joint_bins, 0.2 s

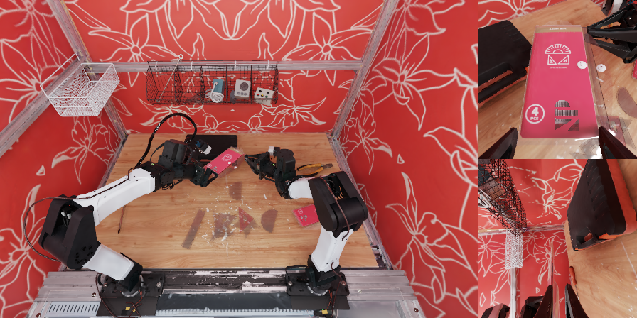R joints 17 101 45 43 -32 85, 418 -88 167, 65 74 -16, -12 -11 -99, 14. L joints -28 84 61 -18 15 3, 344 67 179, 51 -57 -64, -66 -74 13, 80. Camera -197 -51 848, 67 0 -74, -1 -100 0

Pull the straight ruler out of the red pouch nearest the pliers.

128 128 128 128 128 128 37 128 128 128 128 128 128 106
